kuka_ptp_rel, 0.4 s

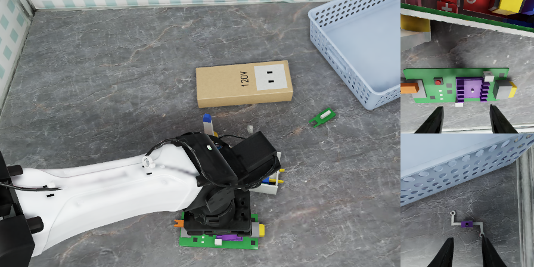R joints -25 109 64 -12 -19 -26, 426 -452 49, 59 6 -80, 9 -100 0, 34. L joints -57 102 66 -52 3 -56, 168 34 53, -3 -7 -100, 2 -100 7, 55. Camera -1 5 713, 47 11 -88, 6 -99 -9

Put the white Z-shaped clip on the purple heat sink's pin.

R: GRIP(34.4)
L: PTP_REL {A1 0.04, A2 -0.18, A3 -0.14, A4 0.16, A5 0.06, A6 -0.01}
